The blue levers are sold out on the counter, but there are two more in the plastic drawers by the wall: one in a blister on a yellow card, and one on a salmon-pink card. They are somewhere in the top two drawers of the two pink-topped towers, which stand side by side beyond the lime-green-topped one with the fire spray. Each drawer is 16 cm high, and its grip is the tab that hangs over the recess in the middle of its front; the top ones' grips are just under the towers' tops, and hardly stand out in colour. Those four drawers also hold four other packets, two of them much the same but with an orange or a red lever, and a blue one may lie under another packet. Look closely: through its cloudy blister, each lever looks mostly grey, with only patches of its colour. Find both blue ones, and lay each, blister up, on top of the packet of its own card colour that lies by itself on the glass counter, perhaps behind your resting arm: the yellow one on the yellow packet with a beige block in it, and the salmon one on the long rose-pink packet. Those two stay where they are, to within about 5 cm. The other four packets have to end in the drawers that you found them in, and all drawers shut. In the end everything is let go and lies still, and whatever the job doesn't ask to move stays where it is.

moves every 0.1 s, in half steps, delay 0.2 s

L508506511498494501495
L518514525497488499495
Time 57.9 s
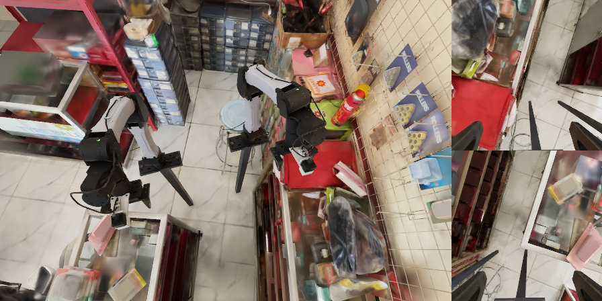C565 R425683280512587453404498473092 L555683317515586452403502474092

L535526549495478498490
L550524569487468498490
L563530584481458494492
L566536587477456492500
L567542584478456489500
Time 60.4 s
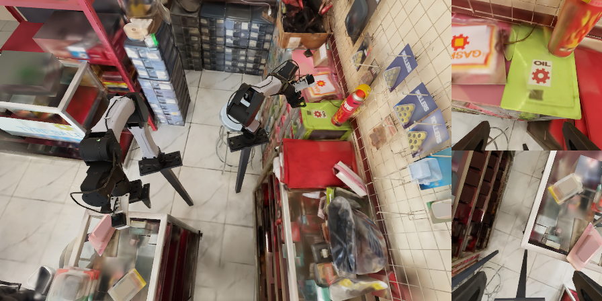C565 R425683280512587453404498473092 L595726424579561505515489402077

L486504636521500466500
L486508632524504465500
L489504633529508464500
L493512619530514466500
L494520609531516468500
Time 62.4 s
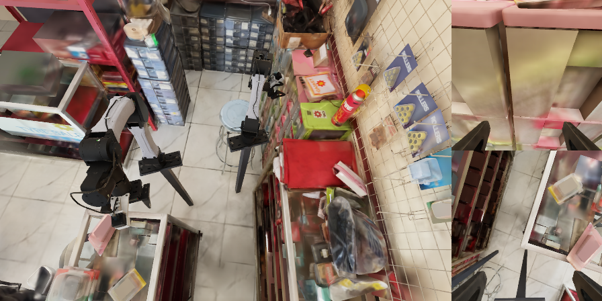C565 R425683280512587453404498473092 L589771475597524505506498400077

L502500492501508493500
L502500495502506495500
L500502496
L501500497
hold
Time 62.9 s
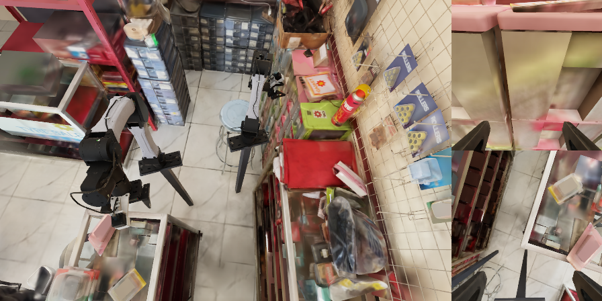C565 R425683280512587453404498473092 L589770474598521503503499400077

hold
hold
L513498500
L524498499
L530496498
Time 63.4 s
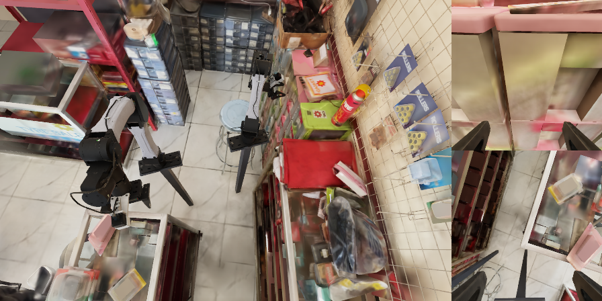C565 R425683280512587453404498473092 L590770474598520502502500400077

L525500496495498503500
L523504497493496504500
L518506500491494505500
L519508501493492504500
L520508499494492506500
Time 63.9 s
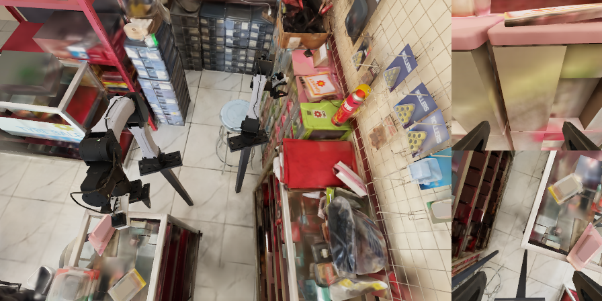C565 R425683280512587453404498473092 L593768474598518500500502400077

L521510498492492506500
L518510500492492506500
L511510499492492506500
L505512502492492506500
L503512501492492506500
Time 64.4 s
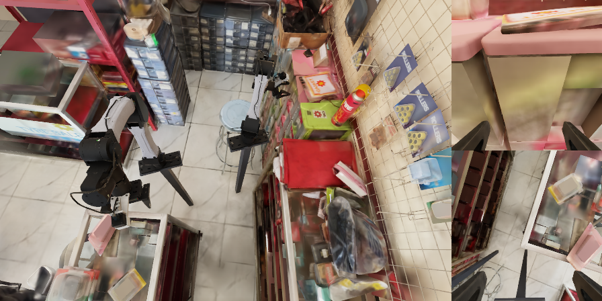C565 R425683280512587453404498473092 L597768473598518500500502400077

L503512501492492506500
L503512501492492506500
L503512501494492506500
L502510499494494506500
L501508497495496503500
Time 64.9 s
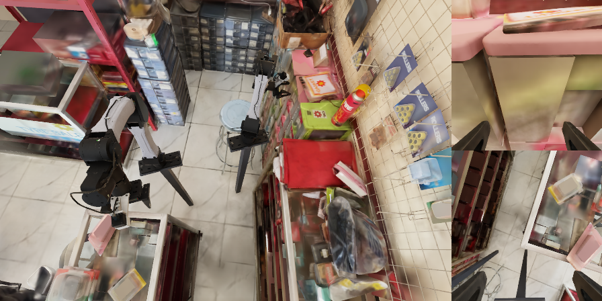C565 R425683280512587453404498473092 L597768474598519501501501400077

L498506496
L499504498
hold
hold
hold
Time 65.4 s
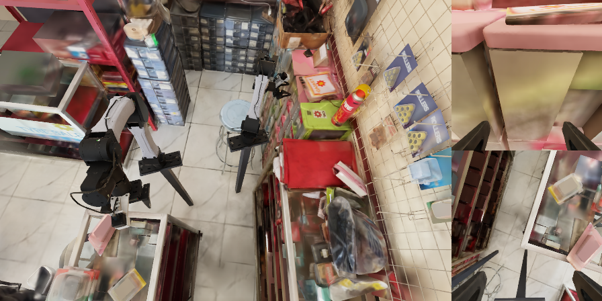C565 R425683280512587453404498473092 L597769474598520503503499400077

L509500495
L514500493503502501500
L523498492
L525500496
L519498501
L515500503
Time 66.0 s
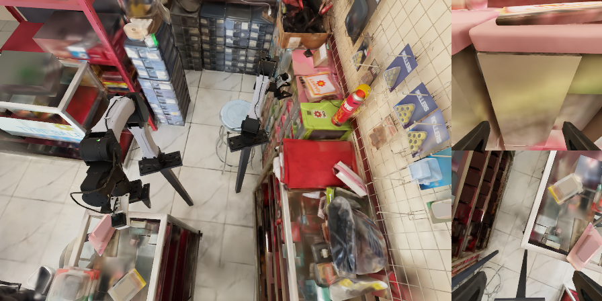C565 R425683280512587453404498473092 L600769472598521502502499400077

L514498506
L516498505
L518496504
L516494505
L511494508
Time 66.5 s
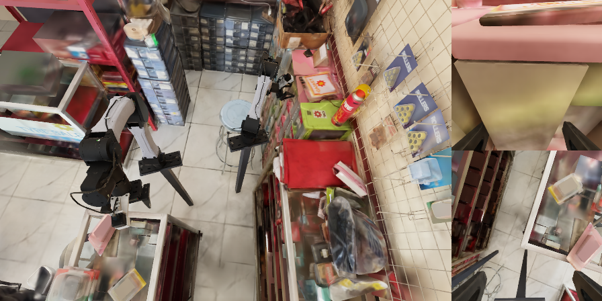C565 R425683280512587453404498473092 L603770471598521502502498400077

L506494508
L503496510
L502496508
L502496508
L503494510
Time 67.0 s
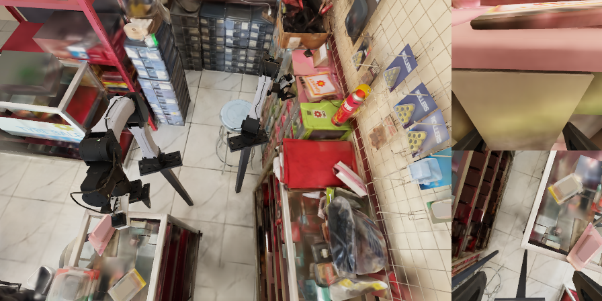C565 R425683280512587453404498473092 L604770471598521502502499400077

L502494508
L502496508
L502496508
L503496505
L502498504
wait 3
L500500500499500498492
L500500500499500498492
L500500500500500500484
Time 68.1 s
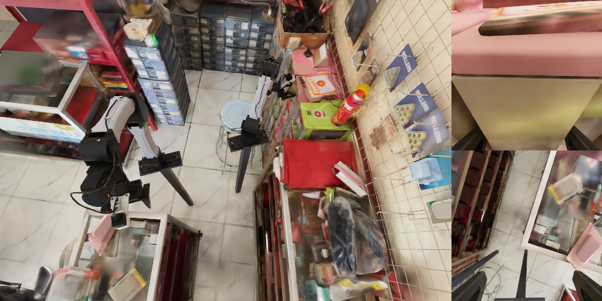C565 R425683280512587453404498473092 L605769472598521502503500400076

L500498500500500500484
L490498498500502500484
L478498498500502500484
L455498497498502501492
L435498493499504503492
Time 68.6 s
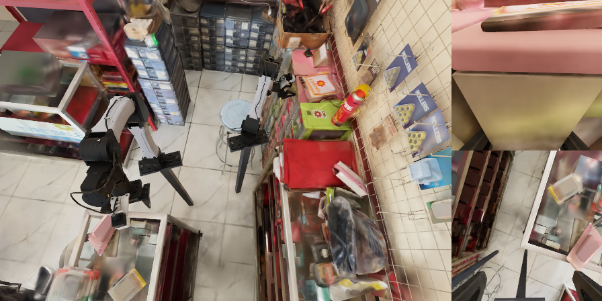C565 R425683280512587453404498473092 L605770473598521503503500400064

L415498493499504512492
L405498491500502521490
L403498492499500528490
L407500490496500531490
L410498493496500536490
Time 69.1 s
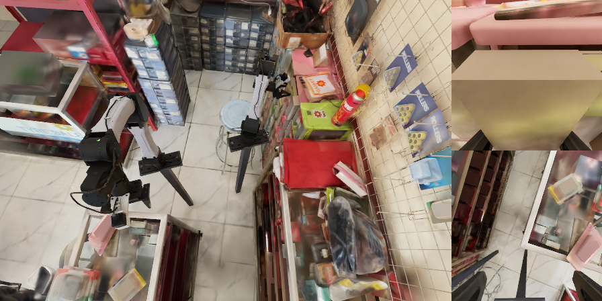C565 R425683280512587453404498473092 L595770473597525502501502400064

L415498493495500537490
L414498491496500539490
L414496491496500540490
L411496490496500543490
L409496491497500545490
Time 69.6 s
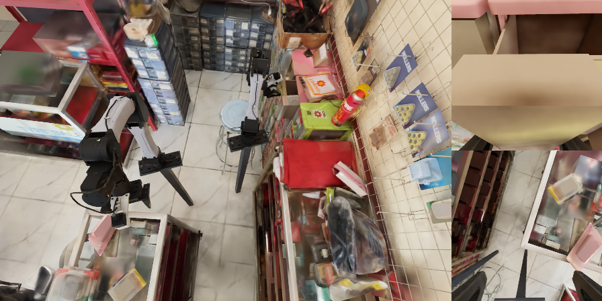C565 R425683280512587453404498473092 L581771473592538502501502400064

L408496492496500548490
L405496491496500548490
L405496491496500548490
L409494491495500546490
L417494492496500543490
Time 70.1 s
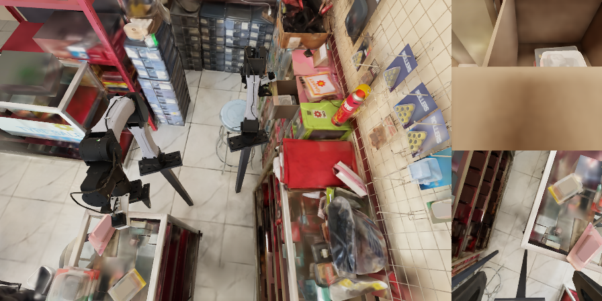C565 R425683280512587453404498473092 L568771473585553502501502400064

L431494494496500539490
L437492492495500534490
L443492494496502531490
L444492493497502529490
L447492494496500527490
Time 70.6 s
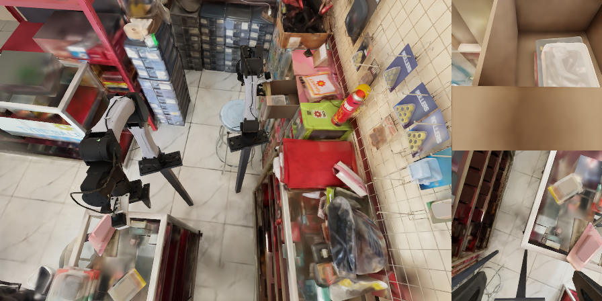C565 R425683280512587453404498473092 L559772473578563503501502400064

L449492493496500527490
L449492493496500527490
L447492494496500527490
L447492494496500527490
L447492494496500527490
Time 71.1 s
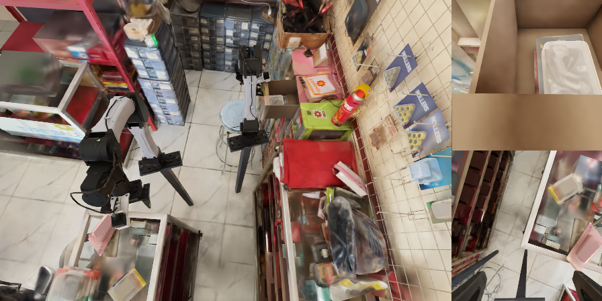C565 R425683280512587453404498473092 L557772473576565502501502400064

L447492494496500527490
L447492494496500527490
L447492494498500526490
L447492494498500526490
L447492494497500524490
L447492494495500525490
L462492493496500527521
L477490494498500526521
L473488492497500520516
L477476490498500508500
L463454490
L454436486497500504500
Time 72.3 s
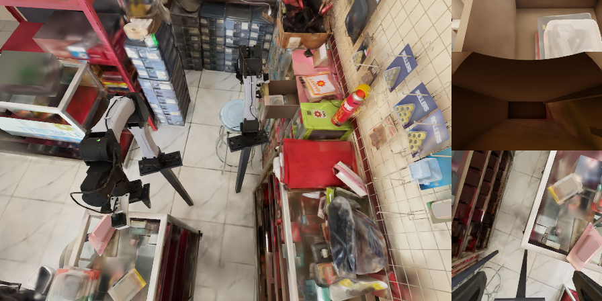C565 R425683280512587453404498473092 L553775473568573502500502400084

L451404481498500505500
L459380474498502508500
L478360467496504509500
L487356459493504508500
L506372447489502513500
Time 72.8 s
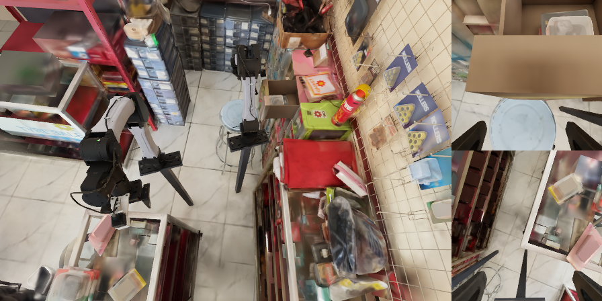C565 R425683280512587453404498473092 L546766475564576505502505400084

L525390439486502516500
L550416435485500524500
L572436435485498528500
L580458437486494533500
L575480436485490535500
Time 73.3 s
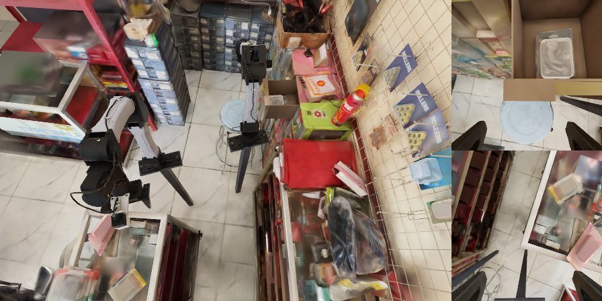C565 R425683280512587453404498473092 L550747473556583506498509400084

L568498439486488537500
L564504446490486537500
L554502456495486534500
L545500465498486530500
L525496475500486525500
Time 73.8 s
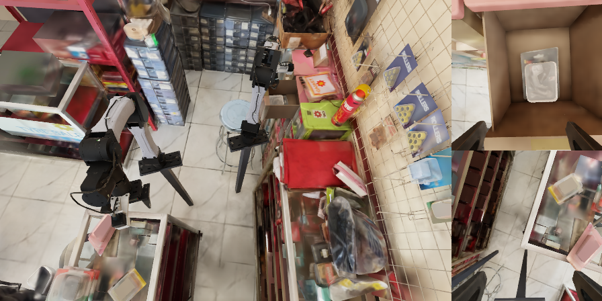C565 R425683280512587453404498473092 L569746465538593501495504400084

L514494484500488521500
L501492493500490513500
L493490495500492509500
L487494493498494508500
L488494490497496506500
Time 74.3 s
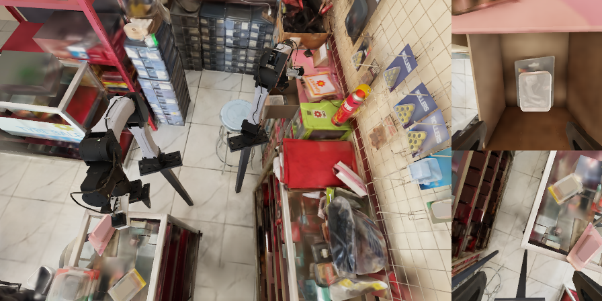C565 R425683280512587453404498473092 L577747461526596503498504400084

L490494489
L493492490
L493492490
L493494488
L493496488
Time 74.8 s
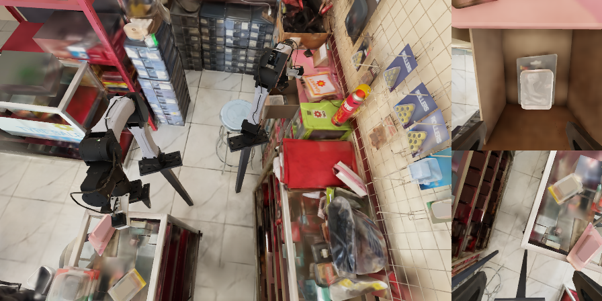C565 R425683280512587453404498473092 L576746462524597505500505400084

L496498488
L499496494
L501496497
L500496500
L501496502
